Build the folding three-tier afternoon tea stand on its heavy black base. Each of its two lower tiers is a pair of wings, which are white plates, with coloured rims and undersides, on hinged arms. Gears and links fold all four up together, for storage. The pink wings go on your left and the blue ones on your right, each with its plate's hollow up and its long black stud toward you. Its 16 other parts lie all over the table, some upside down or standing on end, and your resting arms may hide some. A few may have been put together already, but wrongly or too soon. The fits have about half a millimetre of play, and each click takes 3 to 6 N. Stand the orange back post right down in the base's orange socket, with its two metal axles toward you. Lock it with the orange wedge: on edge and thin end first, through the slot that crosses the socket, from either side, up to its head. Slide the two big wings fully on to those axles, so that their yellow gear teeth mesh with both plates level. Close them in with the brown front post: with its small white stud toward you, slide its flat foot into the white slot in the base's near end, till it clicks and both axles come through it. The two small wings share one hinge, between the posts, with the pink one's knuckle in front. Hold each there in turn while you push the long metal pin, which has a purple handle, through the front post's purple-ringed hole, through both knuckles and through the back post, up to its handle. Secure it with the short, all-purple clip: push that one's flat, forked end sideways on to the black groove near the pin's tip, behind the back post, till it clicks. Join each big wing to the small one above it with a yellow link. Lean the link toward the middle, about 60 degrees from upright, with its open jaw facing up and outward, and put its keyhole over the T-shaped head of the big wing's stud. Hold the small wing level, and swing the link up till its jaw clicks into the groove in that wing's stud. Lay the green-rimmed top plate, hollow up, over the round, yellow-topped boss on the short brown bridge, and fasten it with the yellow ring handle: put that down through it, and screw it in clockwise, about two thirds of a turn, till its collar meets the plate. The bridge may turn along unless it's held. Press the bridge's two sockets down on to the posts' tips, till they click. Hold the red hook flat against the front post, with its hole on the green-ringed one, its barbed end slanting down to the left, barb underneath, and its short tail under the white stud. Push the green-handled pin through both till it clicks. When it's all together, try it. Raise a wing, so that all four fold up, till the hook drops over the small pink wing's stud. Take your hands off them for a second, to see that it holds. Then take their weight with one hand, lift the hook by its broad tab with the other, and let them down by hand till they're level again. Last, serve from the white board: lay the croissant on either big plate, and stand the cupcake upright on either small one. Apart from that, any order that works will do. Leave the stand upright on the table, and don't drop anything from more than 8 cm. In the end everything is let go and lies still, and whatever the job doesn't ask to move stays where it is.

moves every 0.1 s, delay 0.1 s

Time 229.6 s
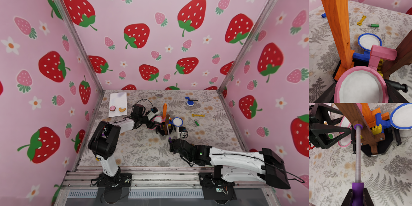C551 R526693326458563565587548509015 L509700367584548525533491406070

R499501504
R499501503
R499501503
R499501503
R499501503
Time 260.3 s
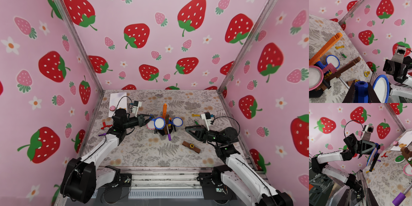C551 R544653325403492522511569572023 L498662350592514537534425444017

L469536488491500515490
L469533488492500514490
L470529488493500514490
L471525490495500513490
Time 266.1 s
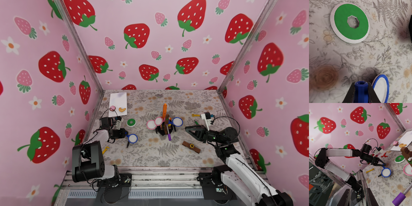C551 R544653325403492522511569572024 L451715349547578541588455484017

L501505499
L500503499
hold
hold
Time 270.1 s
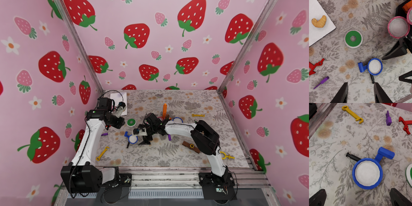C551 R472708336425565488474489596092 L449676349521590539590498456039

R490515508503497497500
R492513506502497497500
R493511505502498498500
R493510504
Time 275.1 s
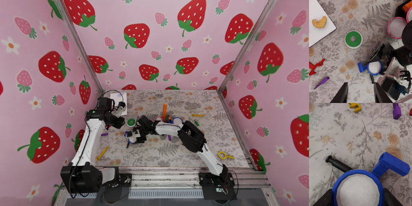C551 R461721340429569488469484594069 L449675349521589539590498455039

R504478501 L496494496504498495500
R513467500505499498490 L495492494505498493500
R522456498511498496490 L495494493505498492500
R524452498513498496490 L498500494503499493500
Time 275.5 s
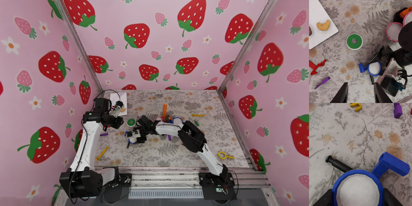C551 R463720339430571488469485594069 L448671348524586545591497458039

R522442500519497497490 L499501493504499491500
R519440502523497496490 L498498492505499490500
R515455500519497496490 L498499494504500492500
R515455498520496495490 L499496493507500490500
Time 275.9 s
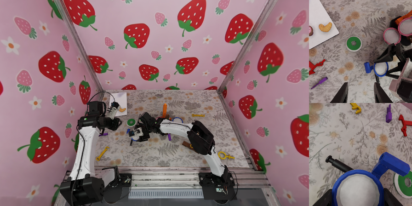C551 R469707340433574499466471590069 L446669345529581551592492461039

R517455498522496493490 L501497492508500487500
R519451499524497492490 L501496489511498483500
R517445500525497494490 L504493489514498480500
R513446501522497496490 L510496491515498478500
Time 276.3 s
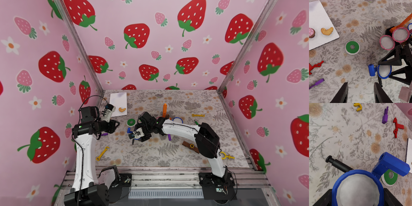C551 R472699339439578511460458582069 L445666341536572560592484464039

R510451503519498496490 L514498493516498477500
R507458504516498497490 L519502496516499477500
R505460504514499498490 L521502498517498477500
R504463502511499500490 L521503501516497478500
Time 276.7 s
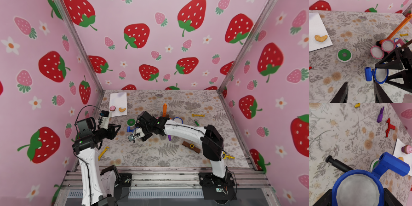C551 R474692339443579521455448573069 L448667337545553571589472464039

R503463502510499501490 L519503503515497479500
R502464501508499503490 L512498505511498484500
R501464501507499503490 L510498506509498486500
R500464501506499504490 L508498506508497489500
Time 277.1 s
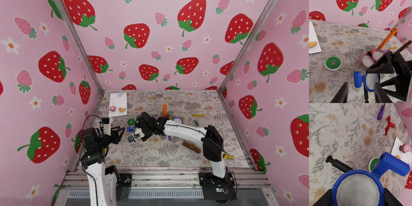C551 R475691339445580525453446570069 L454669336550534579585462463039

R500464501506499504490 L509502504507498490500
R500465500506499504490 L504502505505497493500
R500466499506499504490 L498501507503496496500
R500466499506499504490 L496501506501497498500
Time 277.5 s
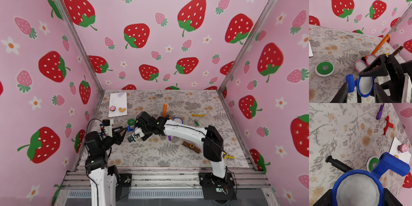C551 R474690339446580526452445569069 L457669335553524581581457460039

R499465500506499504490 L495503506
R499464500506499504490 L496505505
R499463501506499504490 L497505505
R499466500506499504490 L497506504
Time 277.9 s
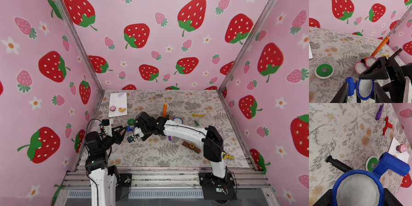C551 R474689339446579527452444567069 L457668336553523582581457459039

R500468500505499504490 L497506503
R500469500505499504490 L498504502
R499468500505499504490
R498467500506499504490
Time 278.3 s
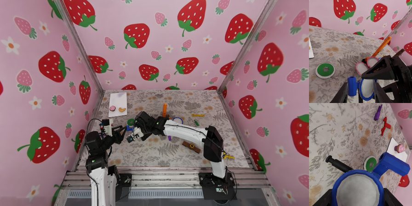C551 R474688339446579528452443566069 L456669337552523582581456461039

R497466500506499503490
R498469499506499503490
R500472500505500503490
R501477500504500502490
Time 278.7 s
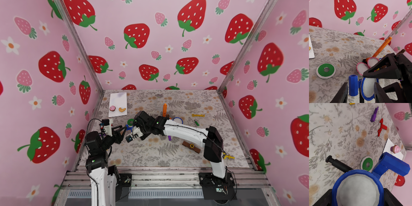C551 R472685339445578530452441565069 L456669337552523582581457461039

R502478500503500502490
R502478500503499503490
R501479500503499503490
R501481500502500503490
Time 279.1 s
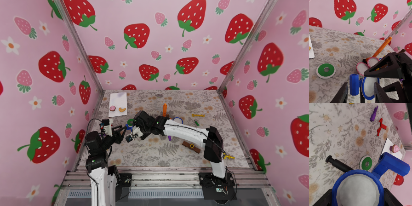C551 R473683339445578531451440564069 L456669337552523582581457461039

R500485500502500503490
R500491500
hold
R500503500
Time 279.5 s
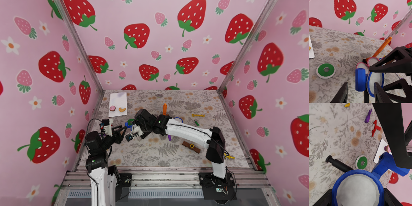C551 R473678339443575532453438563069 L456669337552523582581457461039

R499504500
R499504500
R499504500
R499504500
R499504500
R500504500
R500504500
R500504500
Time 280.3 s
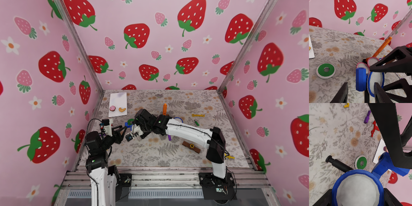C551 R473678339443575533453437562069 L456669337552523582581457461039

R500502500
R500502500
R500502500
R500502500 L503502505
L506504509
L505503510
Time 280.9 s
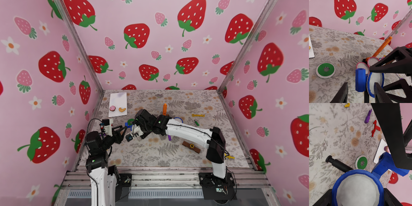C551 R473679339443575532453437562069 L457670337552524582581456461039

L503499511
L501495511503498501500
L503494511504498501500
L501495509504498501500
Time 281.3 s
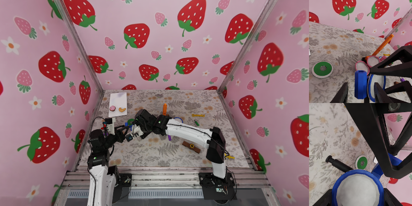C551 R473679339443575532453437562069 L459672340553526580580454461039

L501495509504498501500
L501494510504498501500
L502494510504499501500
L501494508504499501500
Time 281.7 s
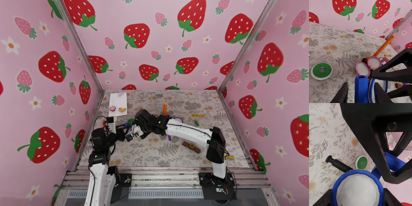C551 R473679339443575532453437562069 L460673342553526581580455462039

L499493505504498501500
L499492503504499501500
L500493502504499501500
L500493502504499501500
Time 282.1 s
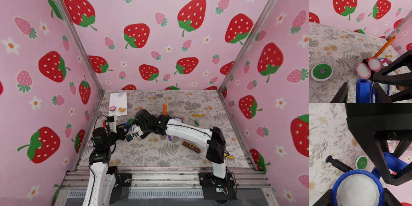C551 R473679339443575532453437562069 L460673343552526581581455462039

L500493502504499501500
L499493502503500500500
L499495501
L500497500
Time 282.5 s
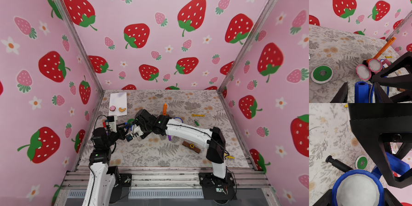C551 R473679339443575532453437562069 L460672343552525582581456462039

L501498500
hold
L500499500500500500461
L500499500500500500461
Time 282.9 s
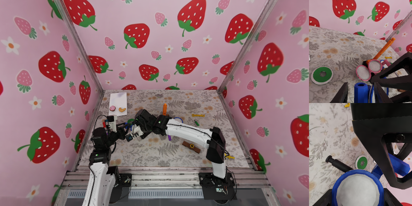C551 R473679339443575532453437562069 L460671343552524582581456461028

L500499500500500500483
L500499499500500500484
L501499499500500500484
L501499499500500500484
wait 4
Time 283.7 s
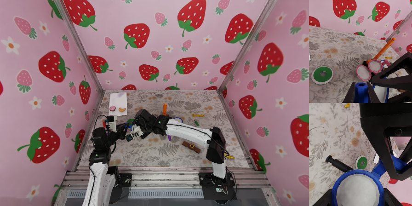C551 R473679339443575532453438562069 L460671343552524582581456462017

R500501501500500499524
R500501501500500499524
R500501501500500500521
hold
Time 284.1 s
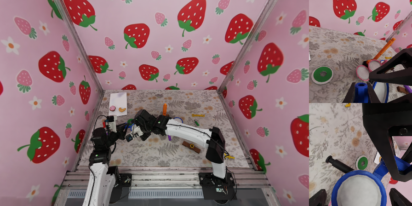C551 R473680339443576532453438563091 L460671343552524582581456462017

R501496500
R501496500
R501496500
R501496500
R506490497
R511484495
R517476491
R523469488
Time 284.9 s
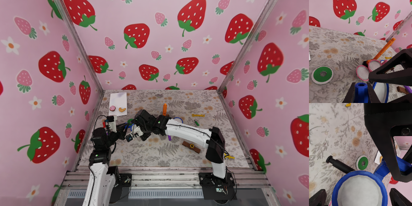C551 R473679339443576532453438563091 L460671343551524582581456462017

R520475489
R514486492
R509499494498500497500
R507505495498500496500
